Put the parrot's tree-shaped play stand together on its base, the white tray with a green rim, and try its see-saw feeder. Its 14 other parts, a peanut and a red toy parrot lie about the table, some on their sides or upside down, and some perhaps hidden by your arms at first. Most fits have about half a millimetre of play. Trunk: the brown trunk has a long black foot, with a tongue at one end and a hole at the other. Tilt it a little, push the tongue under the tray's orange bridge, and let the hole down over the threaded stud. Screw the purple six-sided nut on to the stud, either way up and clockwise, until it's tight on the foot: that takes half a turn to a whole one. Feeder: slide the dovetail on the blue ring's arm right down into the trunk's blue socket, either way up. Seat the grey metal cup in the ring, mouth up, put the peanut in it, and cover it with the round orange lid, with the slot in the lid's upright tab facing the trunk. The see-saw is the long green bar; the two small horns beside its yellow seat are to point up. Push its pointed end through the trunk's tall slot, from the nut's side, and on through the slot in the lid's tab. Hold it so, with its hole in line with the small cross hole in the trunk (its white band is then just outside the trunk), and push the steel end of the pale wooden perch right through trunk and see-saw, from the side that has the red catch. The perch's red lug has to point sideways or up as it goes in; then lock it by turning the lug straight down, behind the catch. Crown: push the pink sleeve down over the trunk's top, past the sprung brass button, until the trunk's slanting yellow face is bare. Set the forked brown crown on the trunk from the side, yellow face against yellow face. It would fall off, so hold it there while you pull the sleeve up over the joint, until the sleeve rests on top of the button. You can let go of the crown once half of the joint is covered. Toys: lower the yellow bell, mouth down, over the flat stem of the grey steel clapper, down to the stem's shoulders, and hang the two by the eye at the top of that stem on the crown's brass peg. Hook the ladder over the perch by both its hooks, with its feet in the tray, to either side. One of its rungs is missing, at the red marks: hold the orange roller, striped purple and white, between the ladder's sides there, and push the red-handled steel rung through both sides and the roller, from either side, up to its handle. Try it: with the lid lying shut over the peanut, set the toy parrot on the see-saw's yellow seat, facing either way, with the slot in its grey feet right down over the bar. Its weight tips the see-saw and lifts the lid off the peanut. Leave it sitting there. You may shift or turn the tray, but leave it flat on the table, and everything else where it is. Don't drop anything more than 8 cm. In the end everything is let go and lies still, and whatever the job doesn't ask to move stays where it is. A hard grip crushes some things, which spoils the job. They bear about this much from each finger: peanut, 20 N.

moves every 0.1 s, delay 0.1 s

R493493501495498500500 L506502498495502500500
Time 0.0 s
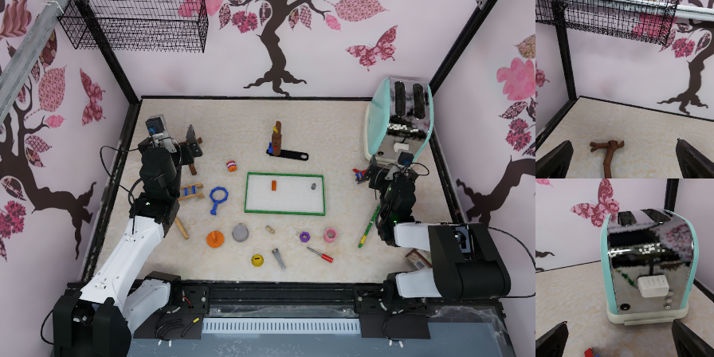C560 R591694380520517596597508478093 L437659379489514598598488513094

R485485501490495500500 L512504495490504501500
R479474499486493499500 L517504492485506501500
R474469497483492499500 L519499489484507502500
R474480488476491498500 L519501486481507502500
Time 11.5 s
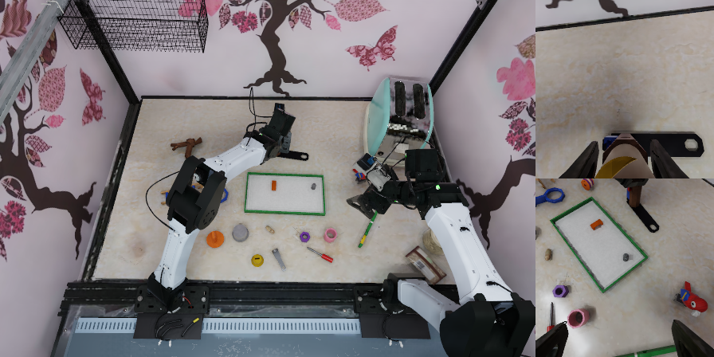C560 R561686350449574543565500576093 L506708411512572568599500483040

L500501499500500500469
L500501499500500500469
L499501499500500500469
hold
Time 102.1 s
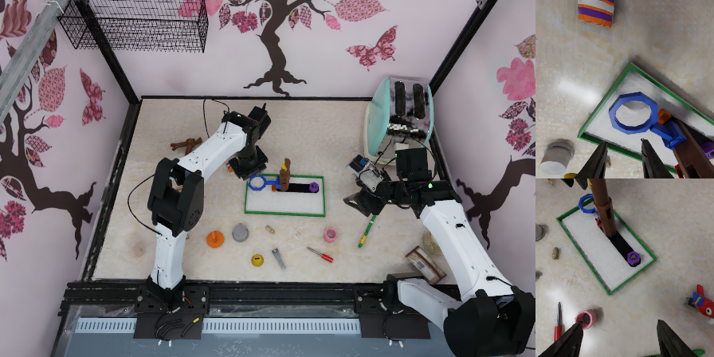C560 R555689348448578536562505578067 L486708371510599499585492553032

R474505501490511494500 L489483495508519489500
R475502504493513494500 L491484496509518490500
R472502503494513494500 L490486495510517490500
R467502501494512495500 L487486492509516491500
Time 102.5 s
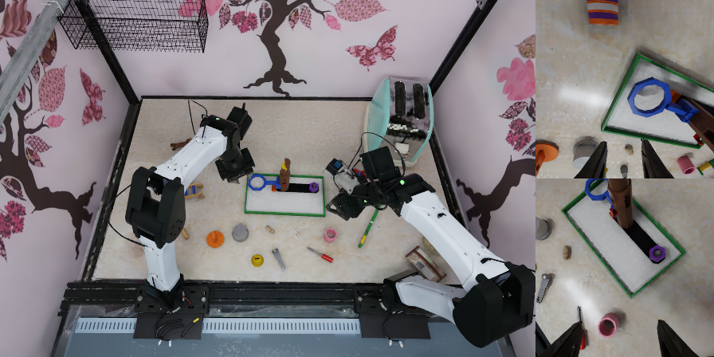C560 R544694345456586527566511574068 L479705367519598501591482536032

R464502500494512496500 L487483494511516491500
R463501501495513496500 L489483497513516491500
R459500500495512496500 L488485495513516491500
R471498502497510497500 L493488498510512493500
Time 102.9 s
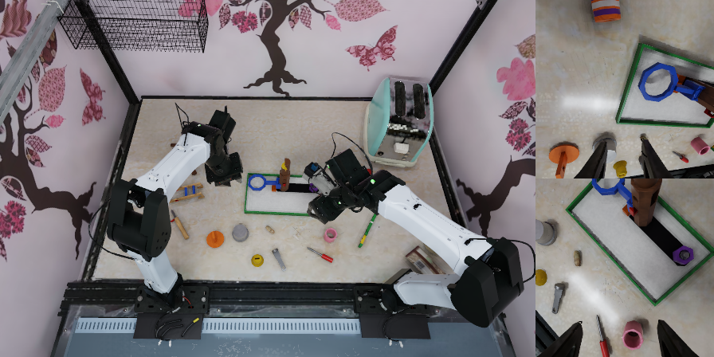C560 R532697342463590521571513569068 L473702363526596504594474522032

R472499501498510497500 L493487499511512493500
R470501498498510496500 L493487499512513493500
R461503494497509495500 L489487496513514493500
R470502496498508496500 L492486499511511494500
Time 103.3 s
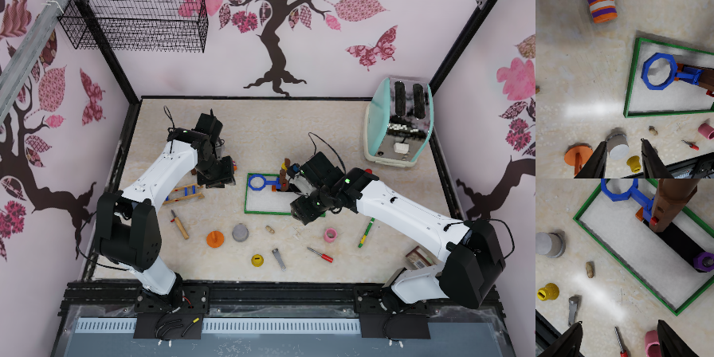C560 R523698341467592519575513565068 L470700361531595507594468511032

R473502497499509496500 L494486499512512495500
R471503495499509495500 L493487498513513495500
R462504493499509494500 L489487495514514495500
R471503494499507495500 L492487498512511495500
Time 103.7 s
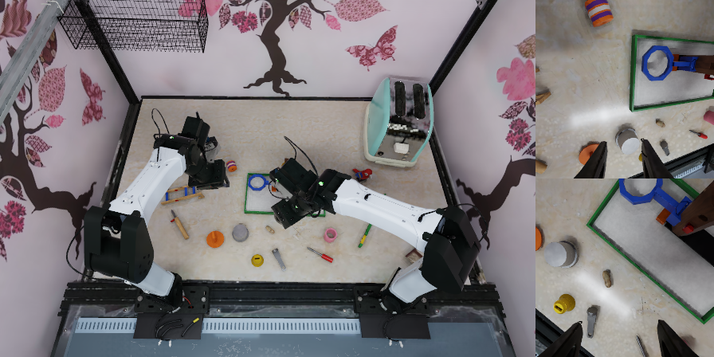C560 R510700338472595517579512561068 L465697358536593512593464496032

R474504495500508495500 L494486500513511495500
R474505495501508495500 L494488498514512495500
R465507493501508495500 L490488496515513496500
R471506493501506496500 L493487498513511496500
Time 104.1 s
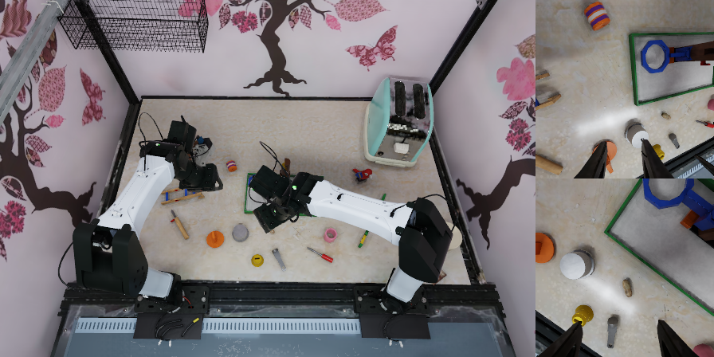C560 R499703335477596516582510557068 L461695356540590517592463484032

R473509493502507496500 L494486499515512496500
R473512495503508495500 L492486497516513497500
R470514495503508495500 L490487495516513497500
R469522493504507495500 L489483496519515498500
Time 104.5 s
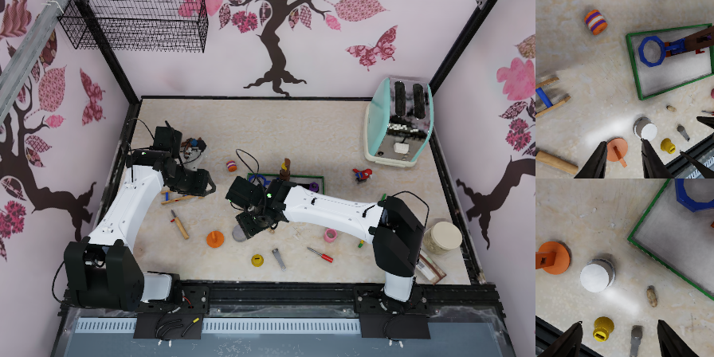C560 R489706332481597517584507554068 L457692354543588523589464472032

R473526495505507495500 L489483495520516498500
R479523498505506496500 L491486495518515498500
R486514502504505498500 L489485493519516500500
R493503505504504500500 L487485491521517501500
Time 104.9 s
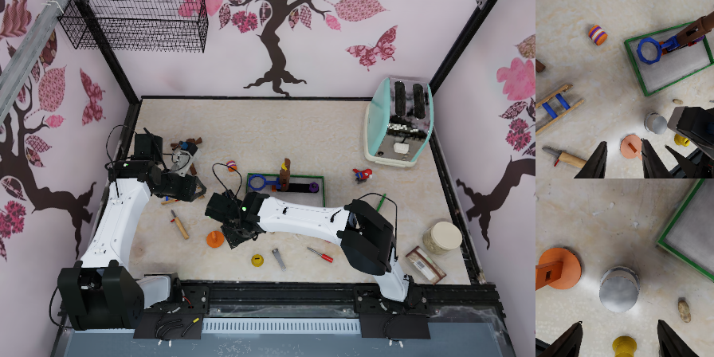C560 R481715329487597518586502551068 L451689351546583531585470457032

R495496507504503501500 L491488493517514500500
R495495506504502501500 L492488492516514501500
R495495506504502501500 L494489494515513502500
R496496506504502500500 L493489493515512502500
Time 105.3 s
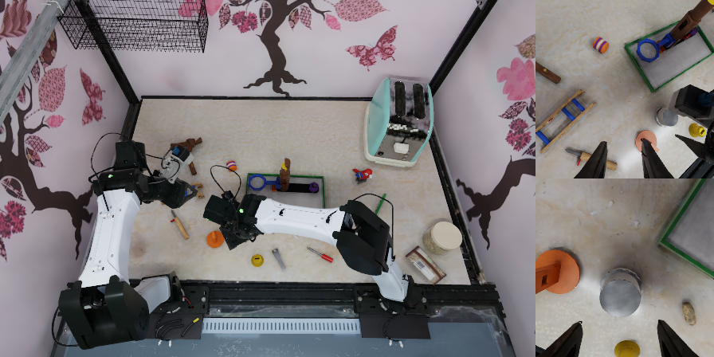C560 R480716329487597519587502549068 L446686349547579539580480444032

R497497504503501500500 L496490494512510501500
R499501502 L499491495511509500500
R501504500 L499492496510509500500
R501504499 L499492496510508500500
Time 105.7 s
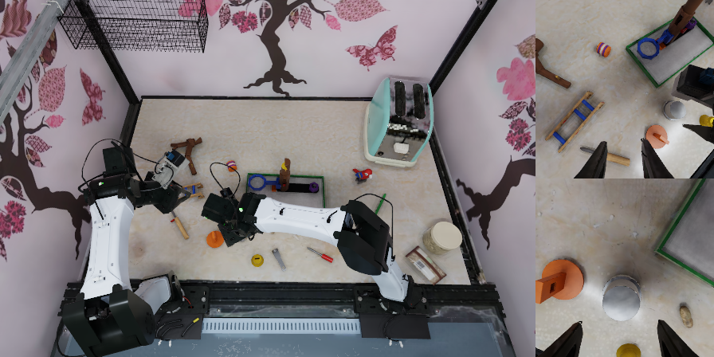C560 R479714331486597522588501548068 L442684347547577543576489436032

R501502498 L499491496511507500500
L499491496510507500500
L499492496510507499500
L501493498508506498500
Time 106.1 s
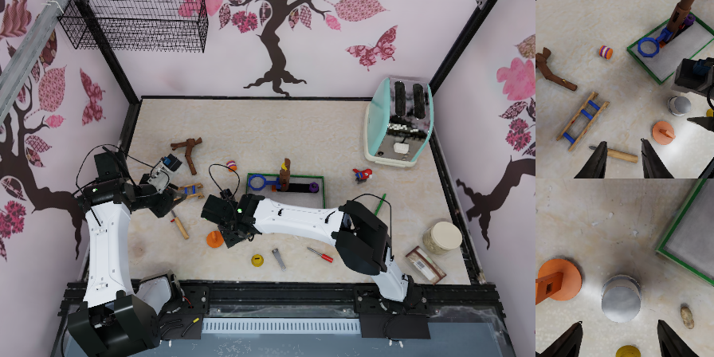C560 R479715331487597522588500548068 L440683346547575547573496432032

L503494499506505498500
L505495500504504497500
L505495500504503497500
L505495501503502497500
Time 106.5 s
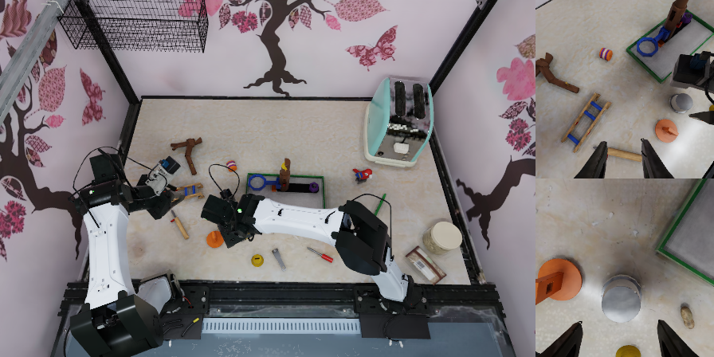C560 R479715330487597522588500548068 L440682345548574547571499430032

L504495501503501497500
L503496501503501497500
L502497501
L501498502
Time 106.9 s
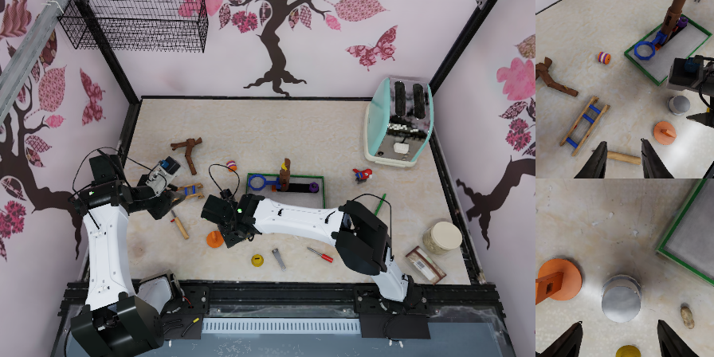C560 R479715330487597522588500548068 L440682345550572548570499429032

L500498502
L500499502
L499499502
hold
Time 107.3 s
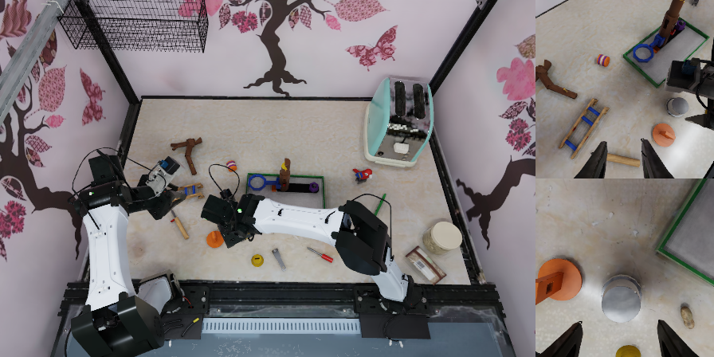C560 R479715330487597522588500548068 L441681345551571548570499428032

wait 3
R500504502
R499509503500499500500
R499515504
R498519505501498500500
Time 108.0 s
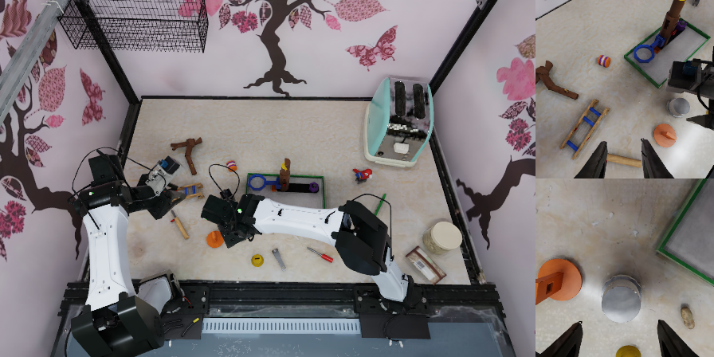C560 R479716331487597522588501548068 L441681345551571549570499428032

R497521505
R497521505
R497521506
R498521506
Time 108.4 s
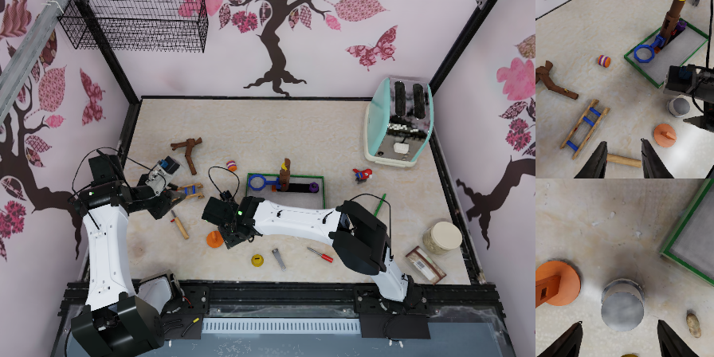C560 R478718331486596523587501549068 L441681345551571549570499428032

R499518505
R500518506
R500519506
R500518506
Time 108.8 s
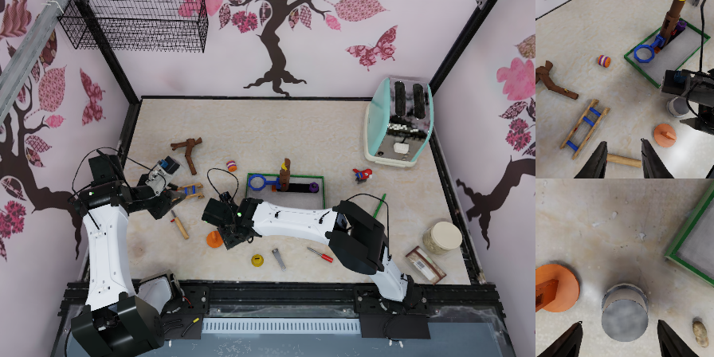C560 R477721331485596523587501549068 L441681345551571549570499428032

R501516505
R502514505
R502512505
R502512505
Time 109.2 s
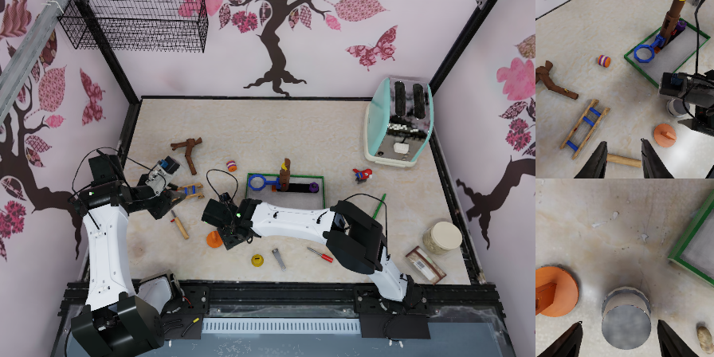C560 R477722331485596523587501549068 L441681345551571549570499428032

R503512505
R503511504
R502507502
R500502500
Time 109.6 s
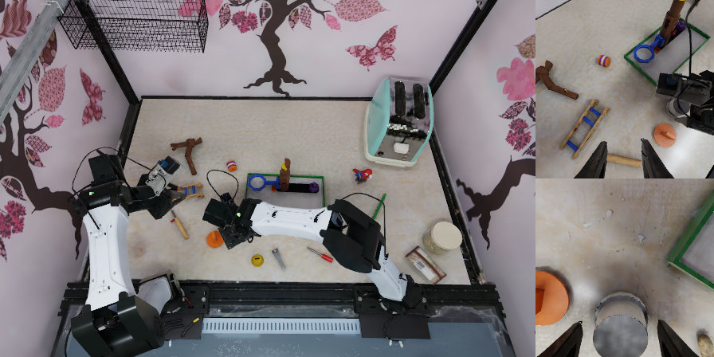C560 R478725332487596523587500549068 L441681345551571549570499428032

hold
hold
hold
R500499499500500500460
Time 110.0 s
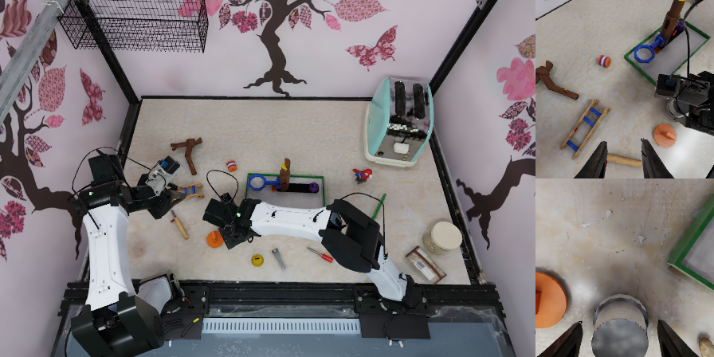C560 R478725333487596523587500550068 L441681346551571549570499428032

R500499499500500500460
R500499499500500500460
R500499499500500500460
R500499499500500500460
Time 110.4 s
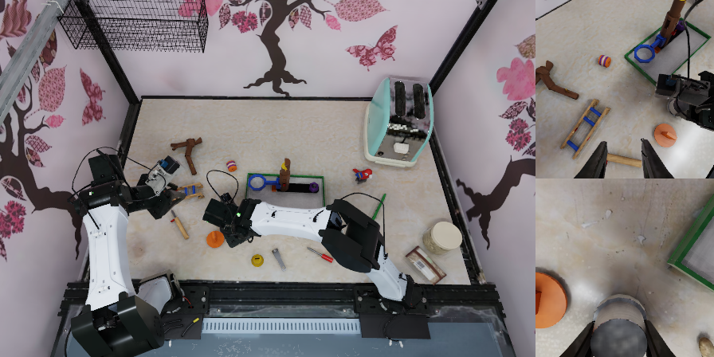C560 R478725333487596523587500550044 L441681346551571549570499428032

R500499499500500500460
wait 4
R501495500
R501491500499501501490
R501485500498502502490
R501479500498503504490
R502472502496505508490
R502465503495507512490
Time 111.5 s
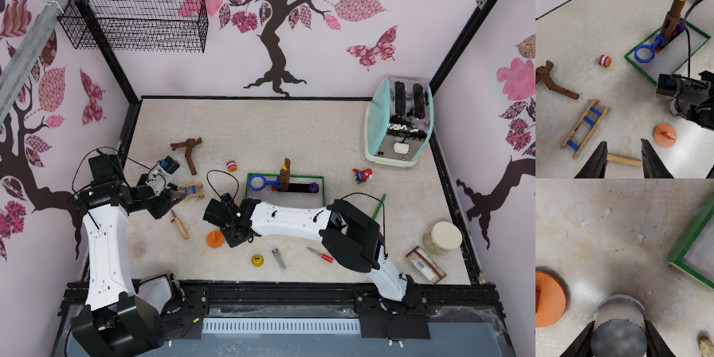C560 R478725332487597522587500549044 L441681346551571549570499428032

R502459506493510517490
R499458507492511522490
R495458507490512526490 L506498502500497496540
R493459506490512528490 L512495504502494492540
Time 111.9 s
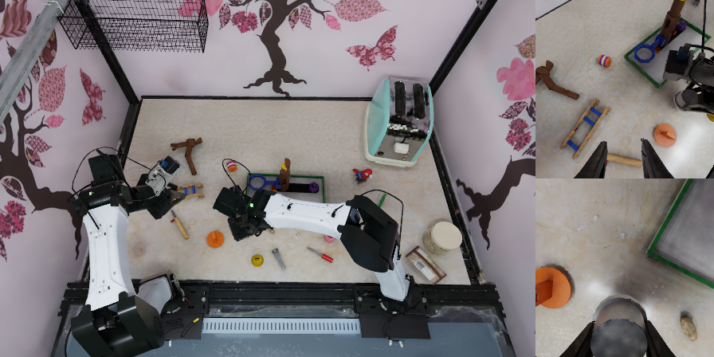C560 R482717333478596517590513541044 L441681346551571549570499429038

R491457506490512530490 L518492508504491487530
R490455507490511531490 L523490510505489483510
R490453508490510531490 L526486513506489479500
R491451509491509532490 L527482516506489476500
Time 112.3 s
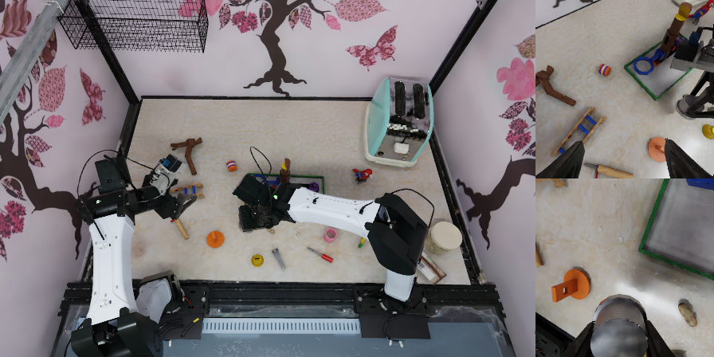C560 R484710335459591511589537526044 L446679347553565555575495434073

R493450509491508532490 L529480515505490473500
R494449509491507533490 L530479514504492471500
R494446509492506533490 L531480511501494469500
R495445508492504534490 L530480509500496469500
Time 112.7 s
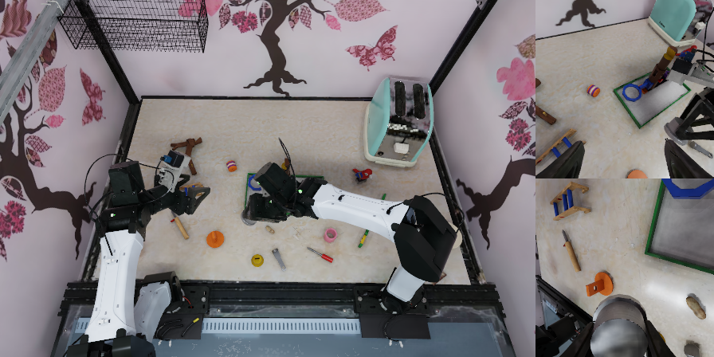C560 R487702338440580509580559512043 L455676349561550561577478441073

R498444508493503534490 L530480506498498469500
R500443508494501534490 L530480504497500469500
R502441508496500534490 L530479503496502470500
R503439507497498535490 L530479502495503470500
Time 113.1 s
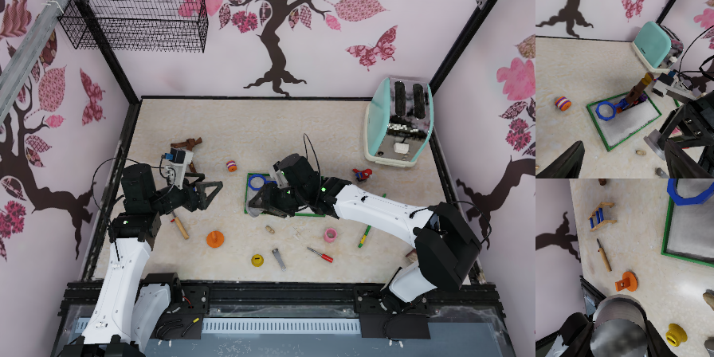C560 R490693341423563507563578499043 L464673350572535560569454445073

R506438506499496535490 L530479501495505471500
R509437506500494535490 L529480500494507472500
R514445508499496532490 L528480499493508473500
R519453510498497528490 L527481498492510474500
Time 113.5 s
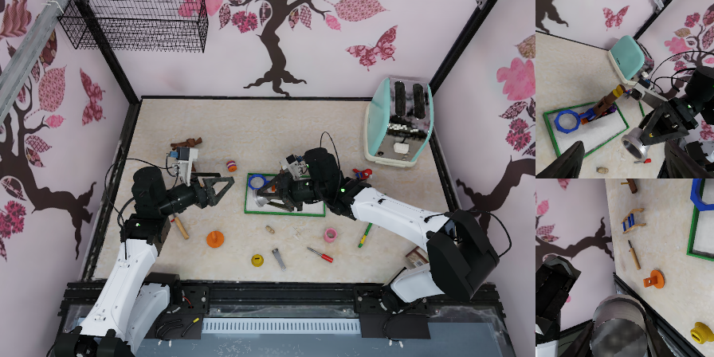C560 R495684344409541507540591492043 L473669350582520554551432447073

R523462513496499524490 L527482496491511475500
R525466515494499521490 L526483494490512476500
R526460512498495523490 L526489493488512479500
R526456508502490524490 L525497492485511483500
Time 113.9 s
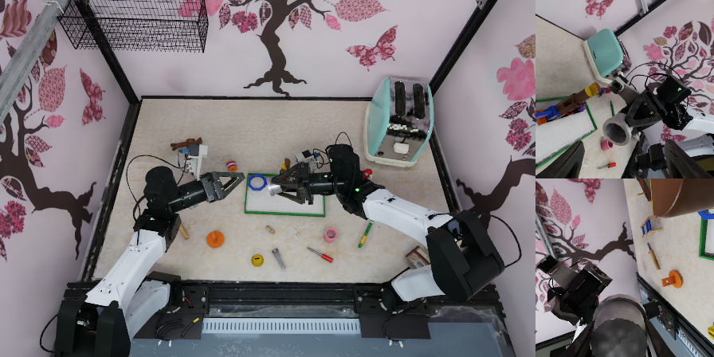C560 R504679350403524509522596481043 L482668350590508543529415456073

R517462501505489519490 L517498493489508488500
R507471495506490513490 L517500494488507490500
R501478491507492508490 L518502496488507491500
R499484492506494506490 L519505497488507492500
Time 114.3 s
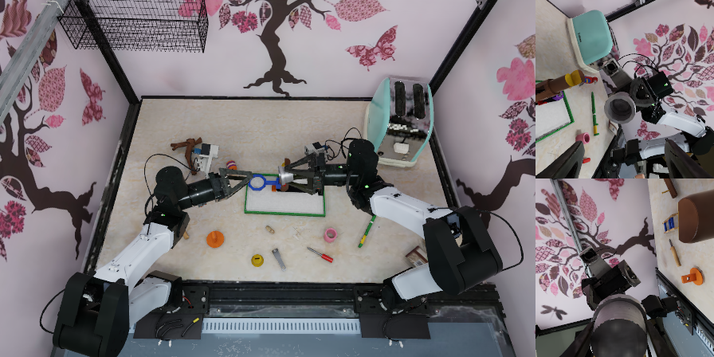C560 R510672354401509505508598480043 L488669349594504535516406469073

R500489494505495504490 L517501498491506492500
R500491496505496503490 L514493498495505492500
R500492496505497503490 L513489498497504493500
R499493498504498502490 L511488498499504494500
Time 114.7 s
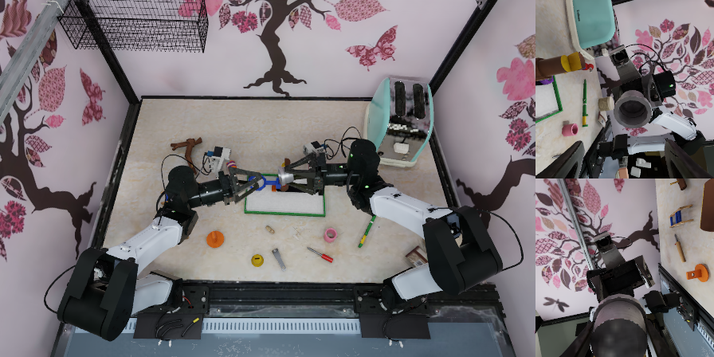C560 R509670352400506502506598482043 L494672349596504528509402483073

R499495499503499502490 L510487499500503494500
R500497500 L510488500500503494500
L510489500499503495500
L508489500500502495500
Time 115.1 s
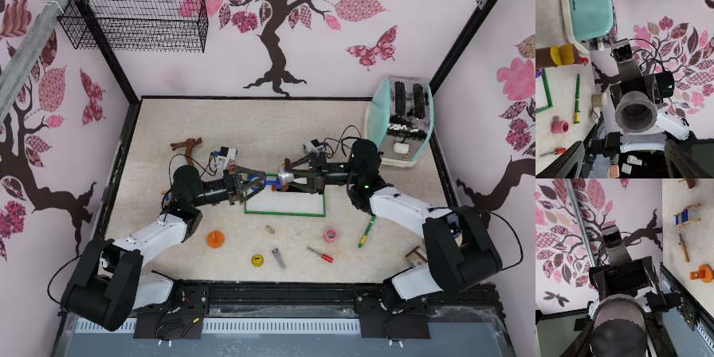C560 R509668352400504500504599486043 L497672349597502525505401488073

L505488500502501496500
L503490500503501497500
L501491500504500497500
L501492500504500498500
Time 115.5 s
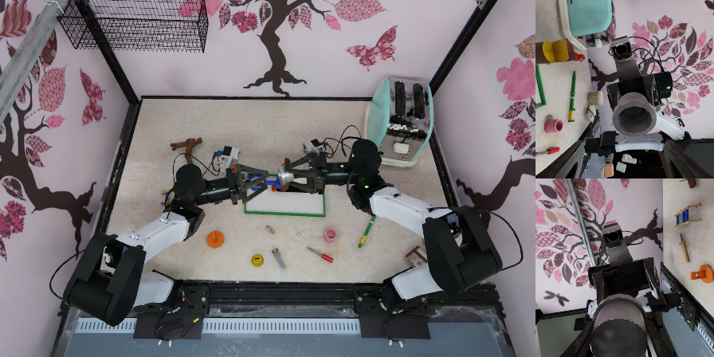C560 R509668352400504500504599486043 L498671349597501523503400491073

L501493499504500498500
L501493499504500498500
L501494499503500498500
L500496500
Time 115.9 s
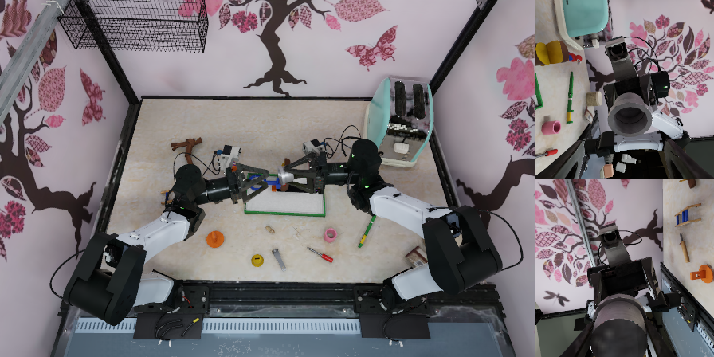C560 R509668352400504500504599486043 L499670349597499523502401489073

hold
hold
hold
L500502500
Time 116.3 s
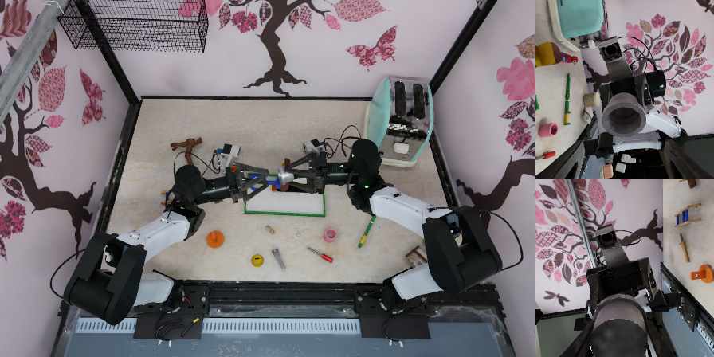C560 R509668352400504500504599486043 L499668349597497523500401487073

L500502500
L500502500
L500502500
L500502500
L500502500
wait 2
L504500500
L509499501
L513499503
L514498506
L512496508
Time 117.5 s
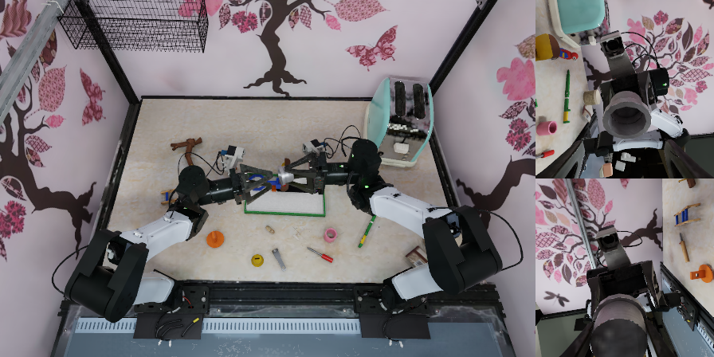C560 R509668352400504500504599485043 L502670348598498521501401488073

L510495507
L509494507
L508494506
L508494506
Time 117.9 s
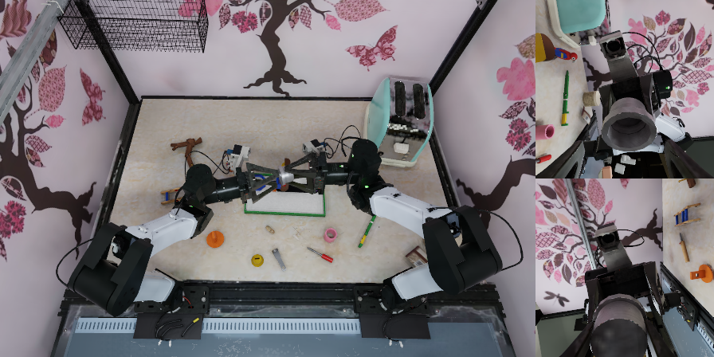C560 R509668352400504500504599485043 L505670349598498521501401489073

L508495506
L506495505
L504495505
L501495504
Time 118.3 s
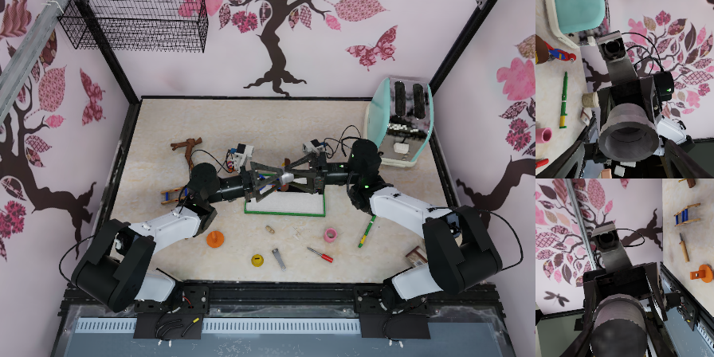C560 R509668352400504500504599485043 L507669350598499522501401489073

L501495504
L501496503
L501496503
L501497502
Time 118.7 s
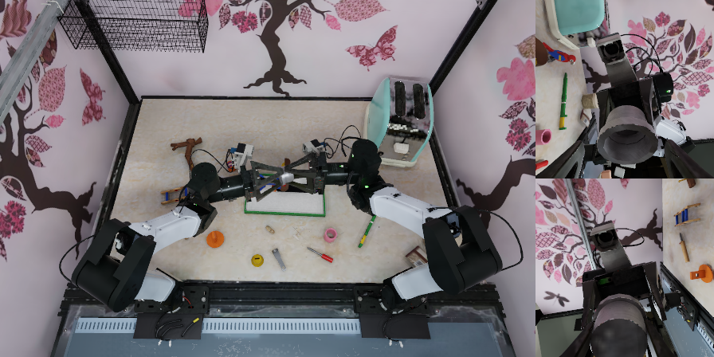C560 R509668352400504500504599485043 L508669350597498522501401489073

L500498501
hold
hold
hold
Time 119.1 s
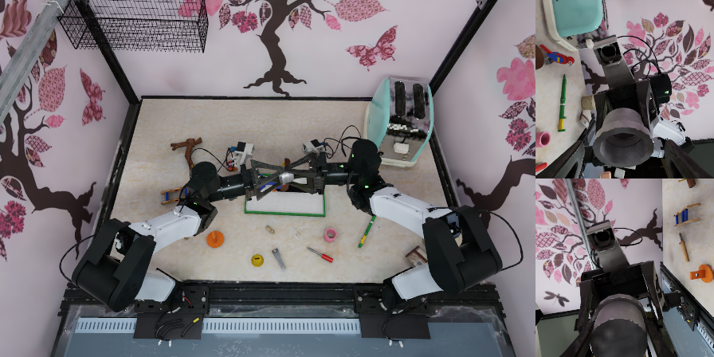C560 R509668352400504500504599485043 L508668351597498523501401488073

L500500500500500501460
L500500500500500501460
L500500500500500500460
L500500499500500500460
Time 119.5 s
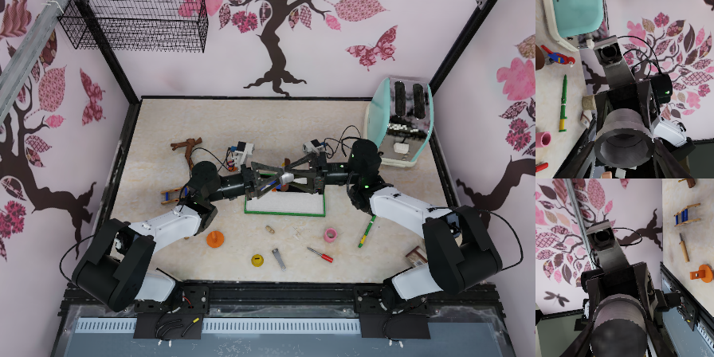C560 R509668352400504500504599485043 L508668351597498523501401488051

L500499500500500500460
L500500500500500500460
hold
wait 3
R500500500500500500514
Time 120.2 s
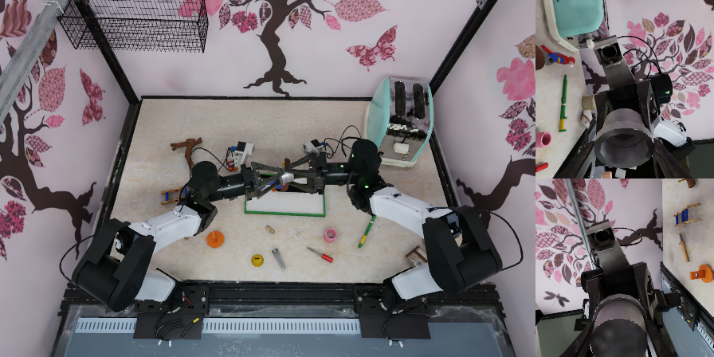C560 R509668352400504500504599485043 L508668351597498523501401488051

R500500500500500500514
R500500500500500500513
hold
L500497499
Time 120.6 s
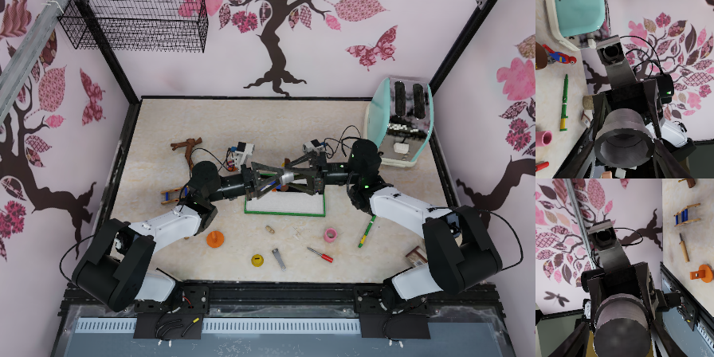C560 R509668352400504500504599485056 L508669351597499523502401488051

L500497500
L500497499
R506500500 L500497499
R513500501 L500498500
R520501500502501499500 L500498500
R524499499504502499500 L499498500
R524499496508503498500 L498498502495498502490
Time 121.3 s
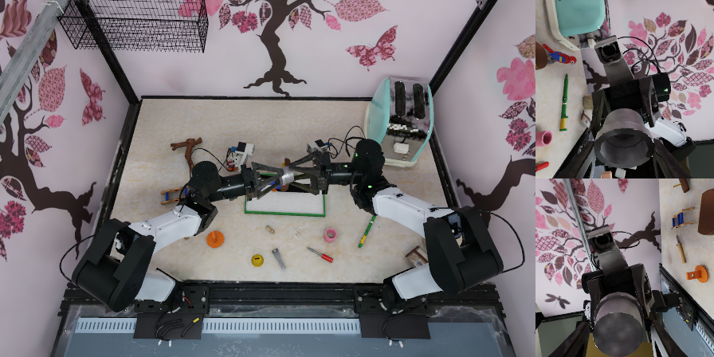C560 R513669353400505503504599484056 L508669351597499522502401488051

R524501495510504497500 L497499505490497505490
R523508495511505494500 L494502506483495509490
R522513496512507492500 L491508507478493512490
R521517496513508489500 L488518505473492515490
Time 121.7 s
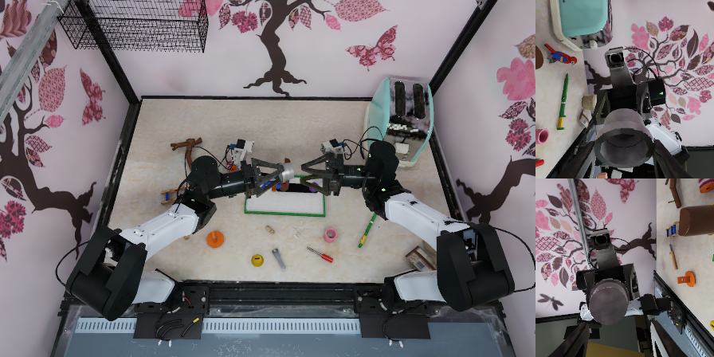C560 R521669352401508509507600493056 L507666352597503525505400494051

R521521496513509487500 L485524504470491517490
R522522497514509486500 L483524503469490518490
R522522497515508485500 L482520502469490519490
R522521497517507483500 L482516502470489519490
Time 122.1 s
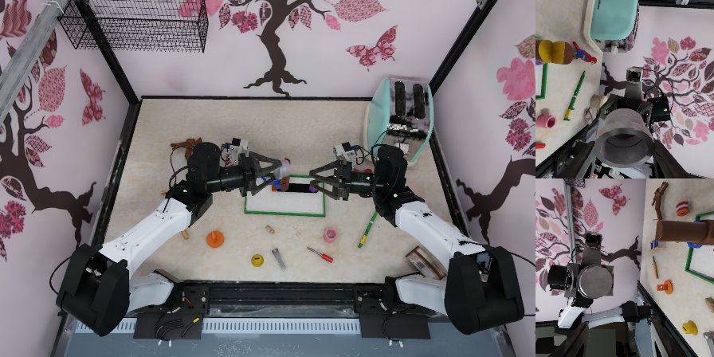C560 R527673351403517520518598505056 L505665354593522530518403517051

R522518497518506482500 L482513502470489520490
R522516497519504481500 L482516502471488522490
R522515497519503481500 L482521503470488523490
R521514497519502480500 L481530503470488524490
